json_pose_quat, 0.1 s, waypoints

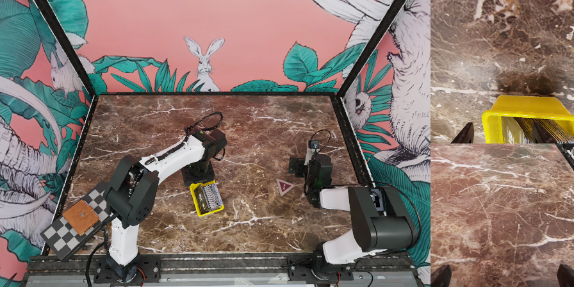R 379 -325 49, 86 -14 -50, -9 -99 11, 95. L 274 96 61, -5 14 -99, 27 -95 -15, 53. Camera -93 42 893, 54 -2 -84, -1 -100 1
{"right": {"position": [0.379, -0.325, 0.049], "rotation": [0.073, 0.866, -0.013, 0.495], "gripper": 0.095}, "left": {"position": [0.274, 0.096, 0.061], "rotation": [0.072, -0.988, -0.136, 0.015], "gripper": 0.053}}

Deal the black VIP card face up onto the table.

{"right": {"position": [0.379, -0.325, 0.050]}, "left": {"position": [0.271, 0.096, 0.061], "rotation": [0.072, -0.988, -0.137, 0.015]}}
